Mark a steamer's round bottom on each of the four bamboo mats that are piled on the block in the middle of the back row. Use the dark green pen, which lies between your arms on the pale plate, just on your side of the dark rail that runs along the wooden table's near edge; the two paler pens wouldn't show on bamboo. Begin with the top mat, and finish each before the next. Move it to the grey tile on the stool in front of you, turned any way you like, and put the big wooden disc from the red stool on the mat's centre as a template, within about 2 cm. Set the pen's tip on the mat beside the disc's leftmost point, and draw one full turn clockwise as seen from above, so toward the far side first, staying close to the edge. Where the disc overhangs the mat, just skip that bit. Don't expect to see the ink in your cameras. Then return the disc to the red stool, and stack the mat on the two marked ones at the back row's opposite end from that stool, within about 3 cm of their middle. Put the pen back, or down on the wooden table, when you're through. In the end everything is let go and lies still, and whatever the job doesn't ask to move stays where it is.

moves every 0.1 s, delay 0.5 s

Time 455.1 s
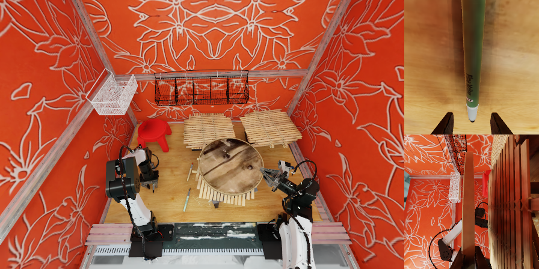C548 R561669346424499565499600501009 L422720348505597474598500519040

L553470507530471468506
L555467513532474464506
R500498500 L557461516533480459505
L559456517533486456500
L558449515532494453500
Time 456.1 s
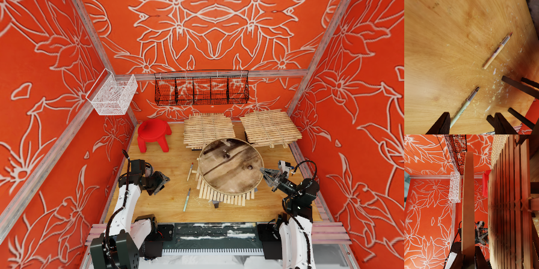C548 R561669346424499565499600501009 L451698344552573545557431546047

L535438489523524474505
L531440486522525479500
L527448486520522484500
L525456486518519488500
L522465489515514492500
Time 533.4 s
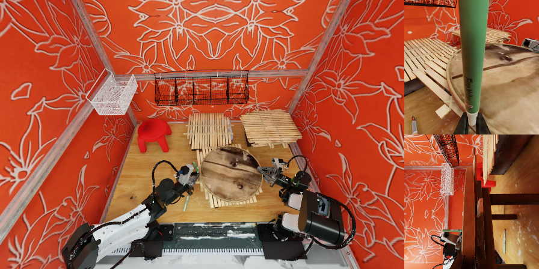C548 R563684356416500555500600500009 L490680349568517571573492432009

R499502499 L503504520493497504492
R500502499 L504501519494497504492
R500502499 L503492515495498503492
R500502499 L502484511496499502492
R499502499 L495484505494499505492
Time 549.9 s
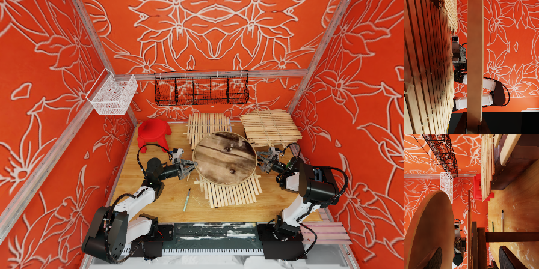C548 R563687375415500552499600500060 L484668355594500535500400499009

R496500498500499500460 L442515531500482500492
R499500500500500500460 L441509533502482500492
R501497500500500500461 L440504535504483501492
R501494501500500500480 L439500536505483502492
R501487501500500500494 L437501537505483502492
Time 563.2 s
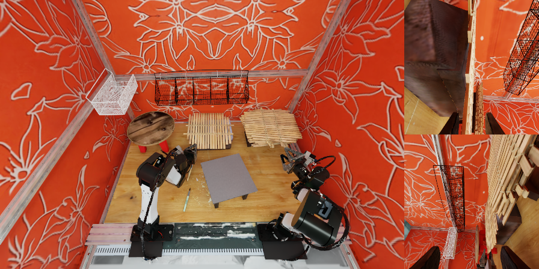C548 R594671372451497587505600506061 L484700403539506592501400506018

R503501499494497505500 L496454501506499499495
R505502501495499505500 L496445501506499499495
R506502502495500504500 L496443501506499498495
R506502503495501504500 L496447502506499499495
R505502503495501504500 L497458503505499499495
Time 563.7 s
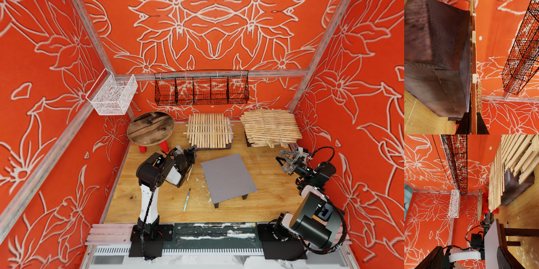C548 R586668365428499570503600505057 L484698403539506592501400506007

R504502502496501503500 L497468503504499500495
R502503501497501502500 L497477503503499499495
R501503501 L496479503504499499495
L496477503505499498495
L497473503507499498495
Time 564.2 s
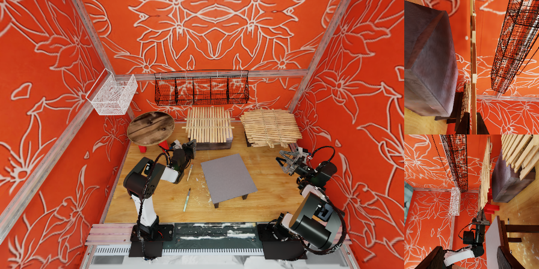C548 R586668365427499569501600502057 L484683403539503592500400503007

L497471503508499497495
L497469503509499497495
L497471503508499497495
L497479502507499498495
L498488501504499498495
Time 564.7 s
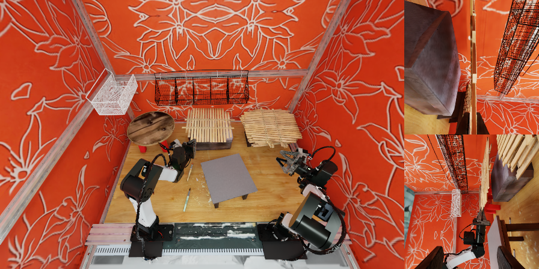C548 R587669365428500569499600499057 L484685403538508592503400508007

L499496500
hold
hold
hold
hold
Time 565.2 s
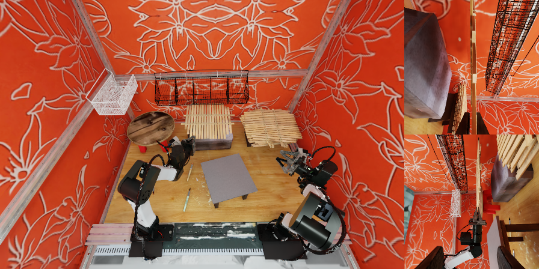C548 R587669365428500570499600499057 L483677404538501593500400501007

L500503500
L500503499
L500503499
L500503500
L500503500
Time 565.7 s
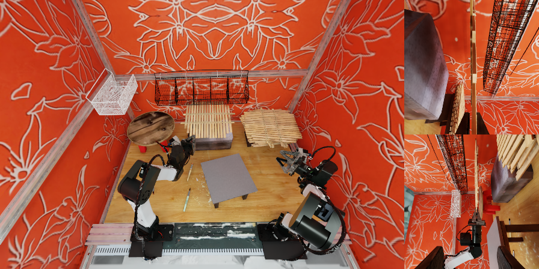C548 R587669366428500570500600499057 L483676404538500593500400500007

L501502492
L502501484
L504500464
L508497446498501500495
L511497430
L512498425497501499495
L511508424495499501495
L510518426493497503495
L507526431491496505495
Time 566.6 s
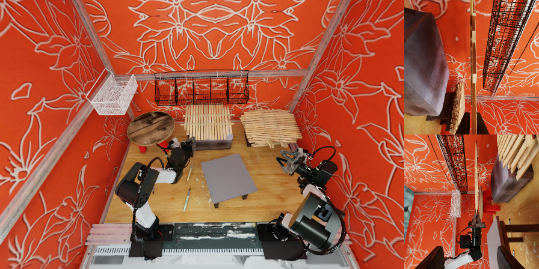C548 R587669366428500570500600499057 L484676395538500593500400500007

L505531434491496507495
L501532439492496508495
L499532441493496509495
L497531446495496510495
L496529450496497511495
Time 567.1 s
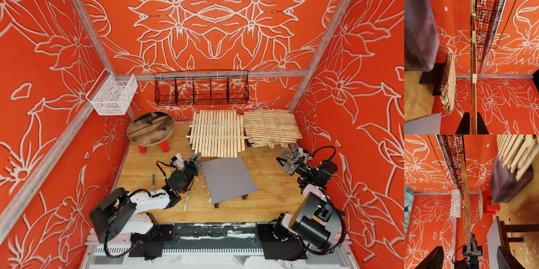C548 R587669366428500570500600499057 L495669361546494588493400497007

L493528460498497512495
L492527468499497512495
L488536480500495513495
L487543488501495513495
L489547496502496513495
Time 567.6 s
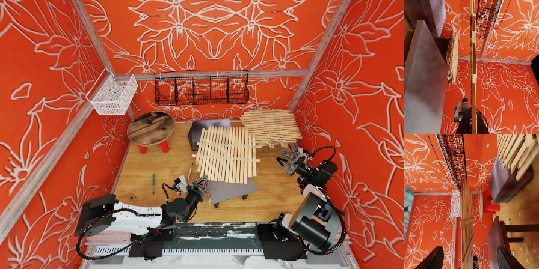C548 R587669366428500570500600499057 L500671333553496585491400502007

L492544499502497511495
L494536500502499510495
L495532500502500510495
L497524499502500510495
L500521499502500511495
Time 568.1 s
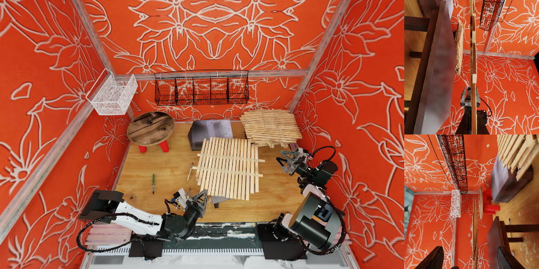C548 R587669366428500570500600500057 L499678322552500585495400503007

L500513499501500508495
L501508499501500506495
L500508499501500506540
L501509499501501507540
L501511499501501509540
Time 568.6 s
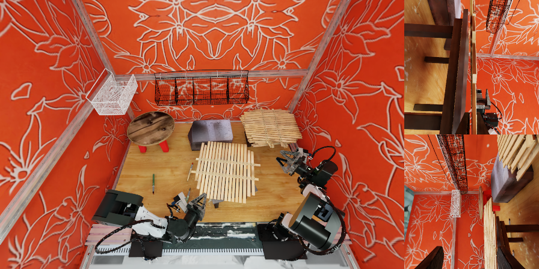C548 R587669366428500570500600500057 L498685323551500586496400503007

L501516499502501512524
L500519499502500513516
L501522499503500515505
L500521499503500515500
L500518499502500513500
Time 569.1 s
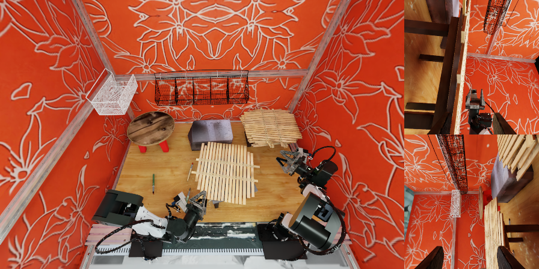C548 R587668366428500570500600500057 L498682323551498586489401504052

L499514499502500511500
L499511500502500509500
L499508500501500506500
L499513496502503509500
L500518491502505512500
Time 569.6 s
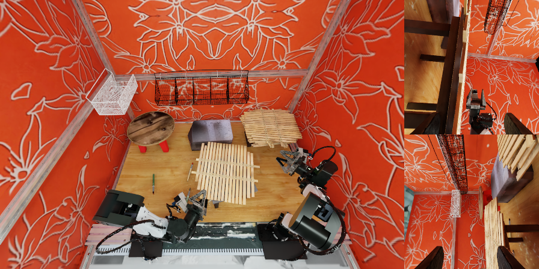C548 R587668366428500570500600500057 L499684322551499586493400503068

L505516480502510510500
L509510472502512507500
L507506472502511506500
L502506477503508507500
L492496499501498501500
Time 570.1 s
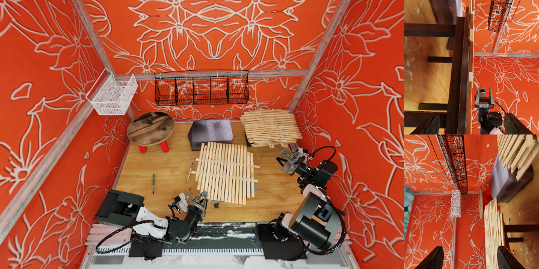C548 R587668366428500570500600500057 L499688321553503585503400502068

L484484518499489494500
L468484543500476496500
L455491559502466502500
L446499566503462507500
L445504565502462509500
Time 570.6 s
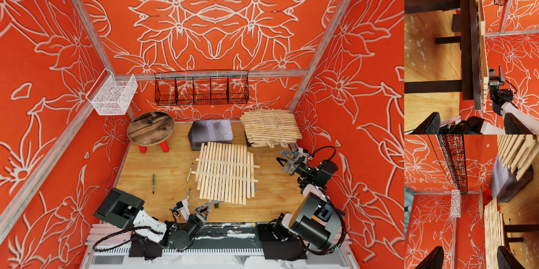C548 R587668366428500570500600500056 L502690311565506576512401498068

L448505563500466507495
L451505561499470505495
L458504559498476502500
L467502559498482499500
L474497562500486494500
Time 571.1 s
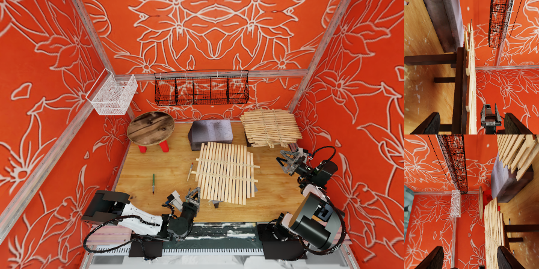C548 R587668366428500570500600500056 L486686333529504596510400501068

L478493566502489491500
L479491570505491490500
L478487573508492489500
L479485575511491490494
L479483575513489491494
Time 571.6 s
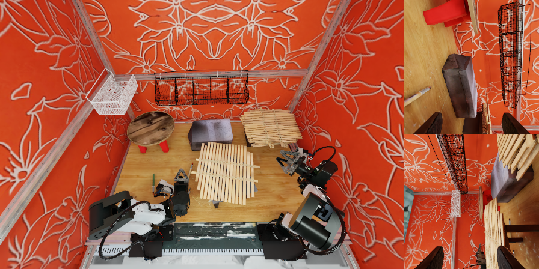C548 R587668366428500570500600500056 L464691358485509598515402511064

L482483567514487493500
L482483558514485494500
L483485541512485495500
L482486528510484496500
L482488515508486497500
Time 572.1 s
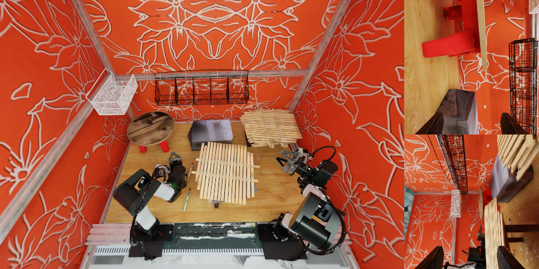C548 R587668366428500570500600500056 L450693387464510593506401513058

L484490509506489498500
L488492504505492499500
L491492503504495499500
L494493503504496499500
L495493503504497499500
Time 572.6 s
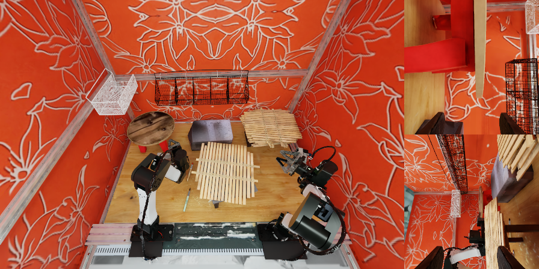C548 R587668366428500570500600500056 L445692405449503586501400504058

L495493503504498499500
L496493502504498499500
L496494502504498499500
L498495502503499499500
L499497501
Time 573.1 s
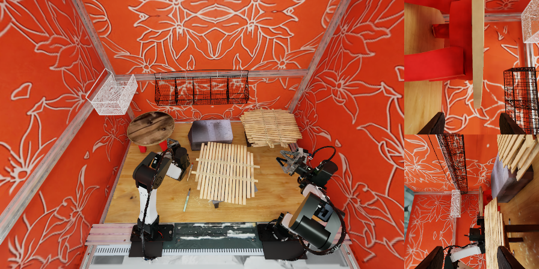C548 R587668366428500570500600500056 L443691405445503583501400504058

hold
hold
hold
hold
L496503501499498500500
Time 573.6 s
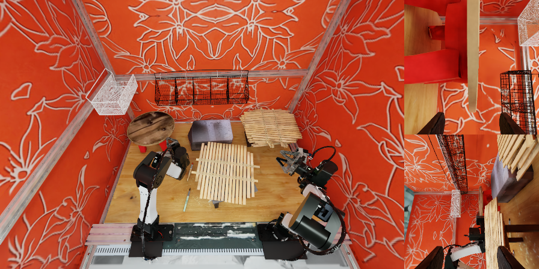C548 R587668366428500570500600500056 L442690406443500582500400500058

L492505502497495501500
L487506507497491501500
L483507511496489501500
L482508513496488501500
L482508513496488501500
L487507511497491501500
L492507508497494501500
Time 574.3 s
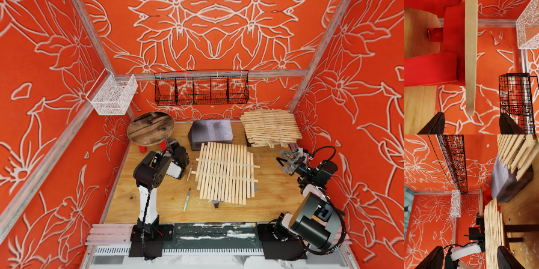C548 R587668366428500570500600500056 L440689407440500580499400499058

L497504504497497501460
L500502502497499501460
L501498501498500501462
L501494501498500501482
L501481501499500500492
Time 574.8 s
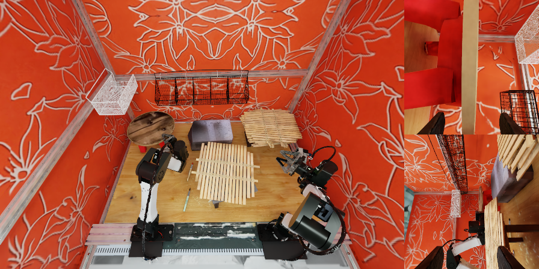C548 R587668366428500570500600500056 L434689413430499571499400498058

L501469501501500500492
L501458500501501500492
L501450499
L501449499505501498492
L501450500507501497492
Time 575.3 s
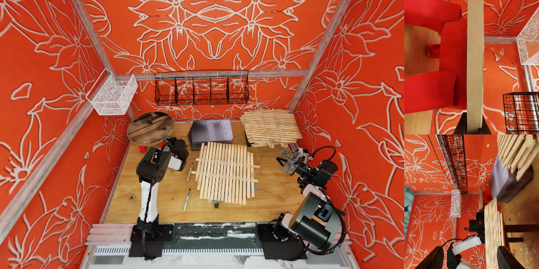C548 R587668366428500570500600500056 L434690413429501570500400501009

L502458501508501497492
L501465500509501497492
L501469500509501496492
L501468500510501496492
L501468500510501496492
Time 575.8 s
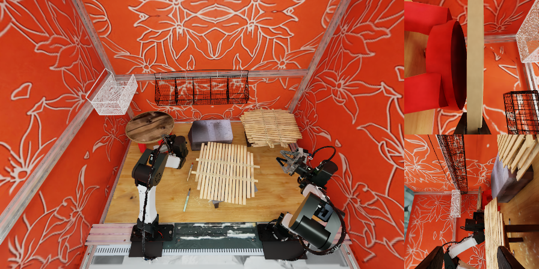C548 R587668366428500570500600500056 L434684413429504570502400508009

L501466500511501496492
L501468500511501496492
L501475500509500496492
L501486501506500497492
L501497501
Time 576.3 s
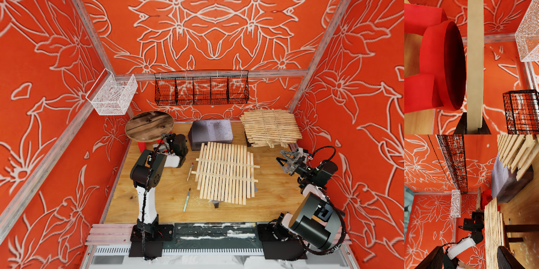C548 R587668366428500570500600500056 L434683413429504570503401510009

L501503500
L500504500
L500504500
L500504500
L500503500
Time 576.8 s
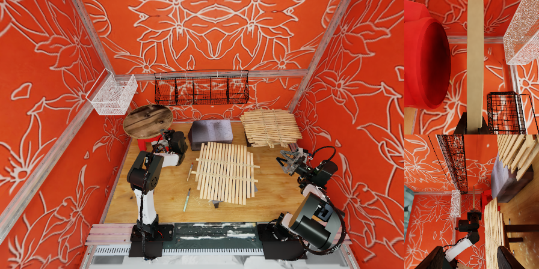C548 R587668366428500570500600500056 L434674413429500571499400500009

L500504500
L500504500
L500503500
L500504500
R497499498500501501500 L503503496499504501492
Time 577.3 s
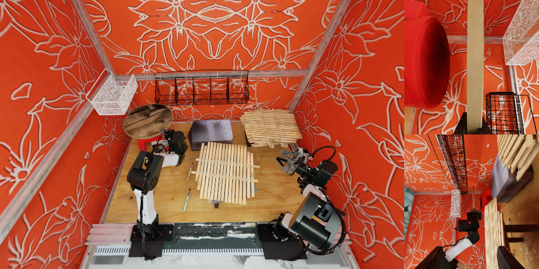C548 R587668366428500570500600500056 L434674413429500571499400499009

R495499496499503501500 L506503492499509501492
R488499491498507502500 L512503480500520501492
R481502486496511504500 L519497471501530501492
R476508482494514505500 L529489462504541500492
R476512481492516506500 L538483460507548498492
R479516482492516507500 L546484460507552498492
R482521483491515507500 L551486461507554498492
R487524487490513507500 L553488462507553498492
R490526491490511507500 L554489461507552498492
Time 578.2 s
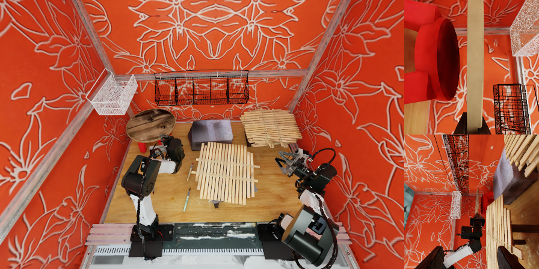C548 R581664360433499574503600504056 L436679403445504584501400505009

R493526496490507507500 L556490461506551499492
R495525500490504506500 L557490460505550499492
R498521505491503505500 L558488459505550500492
R498517506493502503500 L557486457505549499492
R499514505495501502500 L556484457506549499492
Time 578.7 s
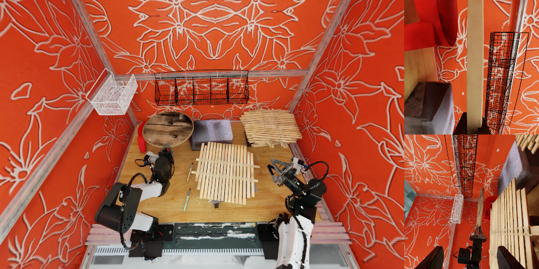C548 R569662350442495581504599509056 L449677387502503600500400503009

R502512505496502502500 L554484455505548499492
R503512504496502502500 L552483455505548500492
R502512504496502502500 L549480456506548500492
R502511504496501501500 L544475461507545499492
R502511503496501501500 L540474465507542499492
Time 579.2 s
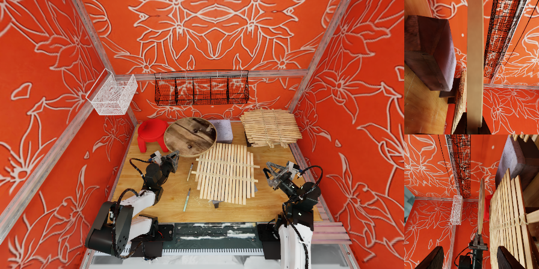C548 R566665349442497582501600504056 L466677374555502584499400503009

R501510503497501501500 L532479470506535499492
R501507502 L526483474505529499492
R501504501 L518488480504521500492
L512491486504515500492
L507492492504509499492
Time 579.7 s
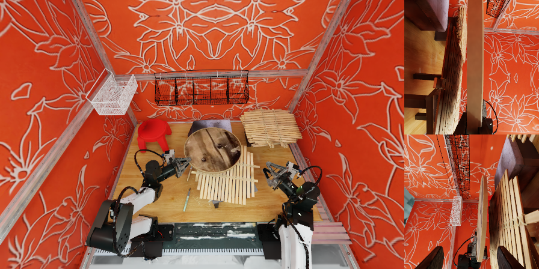C548 R567667349443498582500600502056 L483674362589501545499400505009

L505495496503506500492
L504497498502504500492
L503496498503503500492
L503496499503503500492
L503496499502503500492
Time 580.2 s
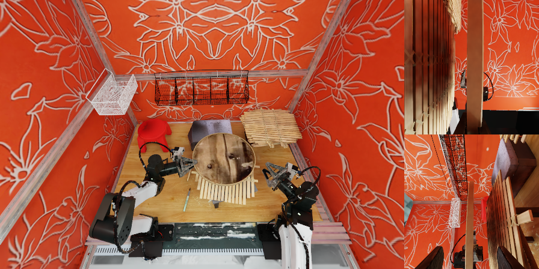C548 R567669350444500583500600500056 L489670355598500522499400502009

L503497499502502500492
L502498499
hold
hold
hold
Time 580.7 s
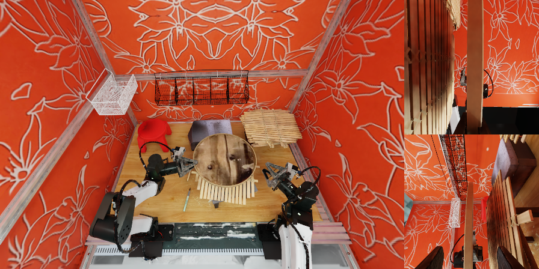C548 R567669350444500583500600500056 L489669355598500520499400502009

hold
R499490501503501499500
R499481502505502498500
R493477503507500498500
R488473503508497498500
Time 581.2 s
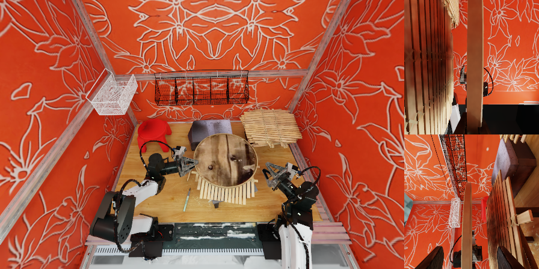C548 R567669350444500583500600500056 L490669355598499518499400500009

R480473503509492498500
R477474503510488498500
R476479503508487498500
R477483503508487499500
R483486502507490499500
R488488501506493499500
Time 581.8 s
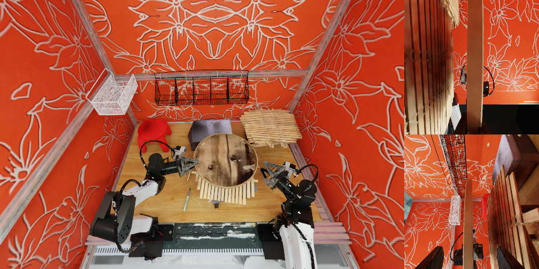C548 R563667351440500580500600500056 L490669355598499518499400500009

R494490500505497499460
R496491499504498500460
R498490499505499500464 L500500500500500500508
R498492498504499500483
R498494498502499500492 L500499500500500499514
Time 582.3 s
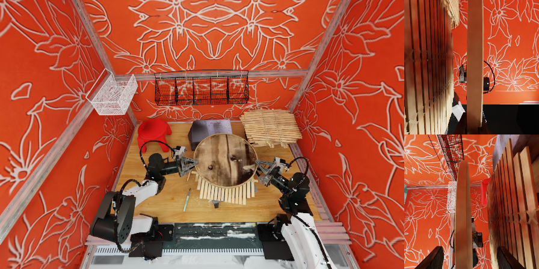C548 R555669353429502571499600497056 L490669355598499518499400500009

R498494498502499500492 L500500500500500500512
R498494498502499500492 L499505497497501500525
R498493498503499500492 L498511495494501501518
R498491498504499500492 L497516491491502502526
R498489498505499500492 L495522489488503503517
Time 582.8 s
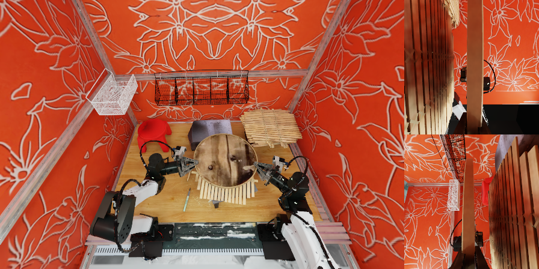C548 R555668353429500570500600499009 L490668355598499518499400499014

R499489498505499500492 L488525483486504503517
R500489499505500500492 L480528478484504503508
R500489499504500500492 L471533476482502503500
R500490500504500500492 L467536475480500503500
R500491500503500500492 L469528485483495503500
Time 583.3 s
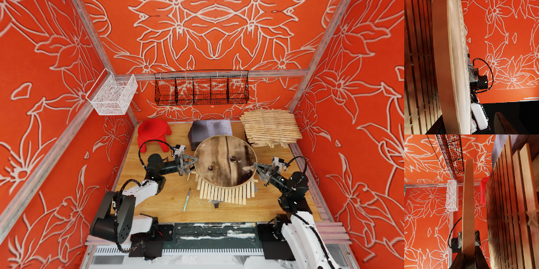C548 R554670353428502570500600497009 L490666354598497517498400494055

R500491500503500500492 L472519495487490503500
R500492500 L477526501485486505500
R500493500 L478539505480483507500
R500494500 L478549508475480509494
R500495500 L475554510473477512494
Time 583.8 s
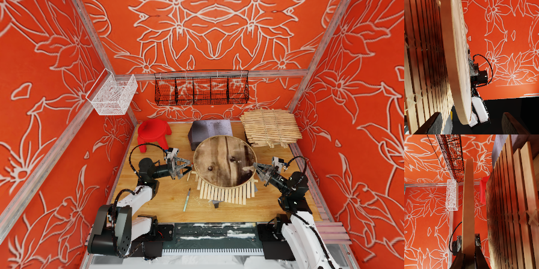C548 R554670353428502570500600497009 L479667349598498521499400494063

R500495500 L472557508472476517494
R500497500 L469560506471476521500
L464565500468478527500
L460570494465480532500
L455572486461487537495
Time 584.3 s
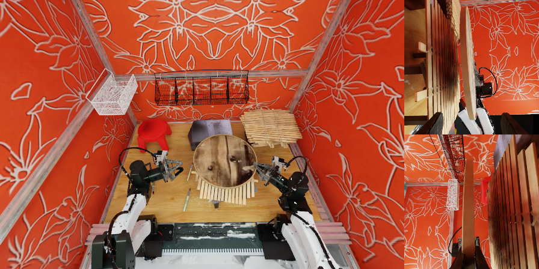C548 R554669353428501570500600499009 L470669351591506541508400497058

L453574477457493541495
L451572468454502543495
L452570457452509543500
L452562450451518541500
L453553446451524538500
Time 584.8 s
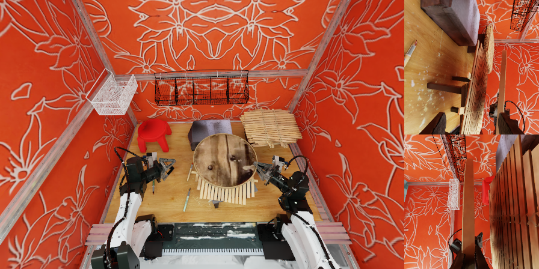C548 R554667353428500570500600500009 L457677358568540562537409519053

L455545444450529533494
L458539441450531529494
L465532441454530522495
L471526443457527516500
L482523445464520510500
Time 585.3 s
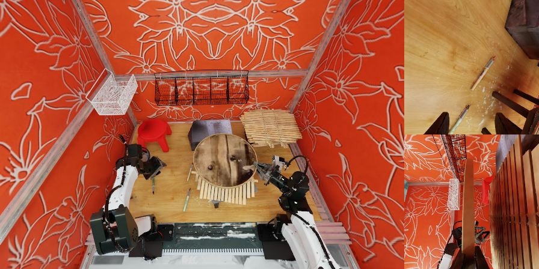C548 R554667353428500570500600500009 L438694360534588533577453544049

L489522450469514506500
L497519452474509502500
L501518454477505500500
L504514455478503499500
L505512455479502498500
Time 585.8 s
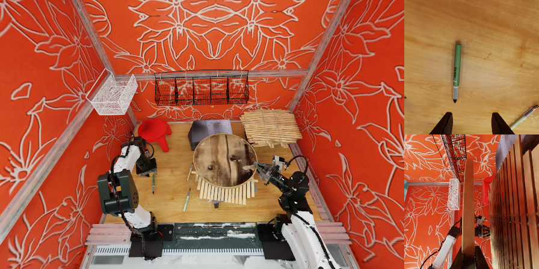C548 R554667353428500570500600500009 L424705357509599494596493527042

L506510455479501498500
L506510455479501498500
L506509454478501498500
L506509454478501497500
L506506457480501497500
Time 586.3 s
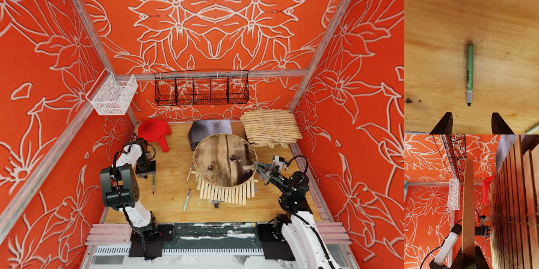C548 R554667353428500570500600500009 L421709356504599490598499521042

L505501464483500498500
L504497472487500498500
L503496479490500499500
L503497484492500499500
L502497488494500499500
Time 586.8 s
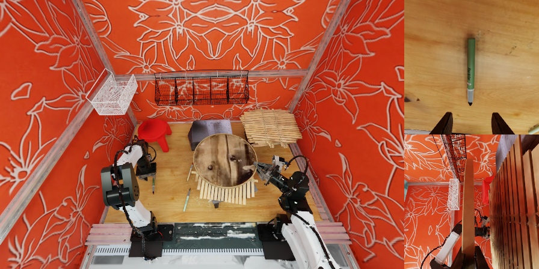C548 R554667353428500570500600500009 L422712352504598482598500520042

L502498492496500499500
L501499496
hold
hold
hold
